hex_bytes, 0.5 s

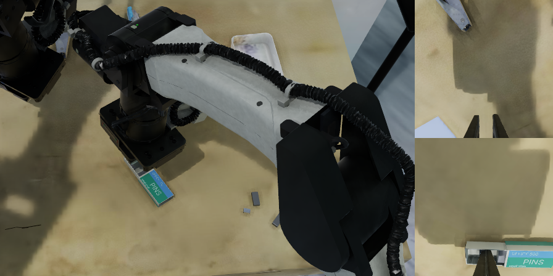R 3 683 363, 0 100 -1, 63 -1 -77, 0. L -148 641 441, 8 97 23, 90 3 -44, 14. Camera 703, 12 85 51, 99 -14 0

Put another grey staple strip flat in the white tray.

858821625928835730FFF7FE8587FD7FB7ED83CDD0
